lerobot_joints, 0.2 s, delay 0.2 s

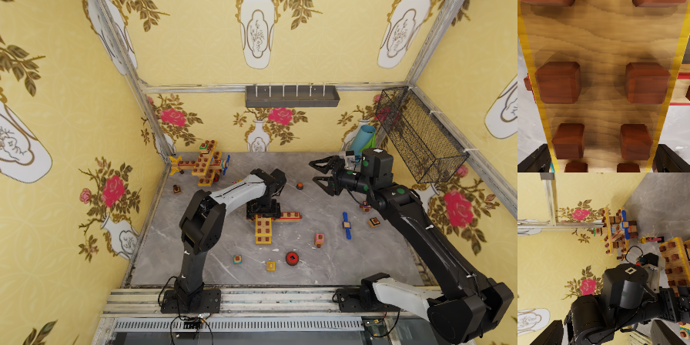R joints 16 65 66 -24 -33 73, 310 -118 349, 58 74 -34, -16 -31 -94, 64. L joints -42 115 93 -68 0 -41, 286 50 92, -1 0 -100, 0 -100 0, 79. Camera -141 58 882, 65 1 -76, 0 -100 -2
{"right_j1.pos": 16.4, "right_j2.pos": 65.0, "right_j3.pos": 65.9, "right_j4.pos": -24.2, "right_j5.pos": -32.9, "right_j6.pos": 73.1, "right_grip.pos": 72, "left_j1.pos": -42.0, "left_j2.pos": 115.5, "left_j3.pos": 93.3, "left_j4.pos": -67.8, "left_j5.pos": 0.3, "left_j6.pos": -41.3, "left_grip.pos": 90}

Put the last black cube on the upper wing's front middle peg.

{"right_j1.pos": 13.2, "right_j2.pos": 69.2, "right_j3.pos": 64.4, "right_j4.pos": -28.6, "right_j5.pos": -22.9, "right_j6.pos": 72.1, "right_grip.pos": 72, "left_j1.pos": -42.0, "left_j2.pos": 115.1, "left_j3.pos": 99.0, "left_j4.pos": -74.3, "left_j5.pos": 0.3, "left_j6.pos": -41.2, "left_grip.pos": 89}
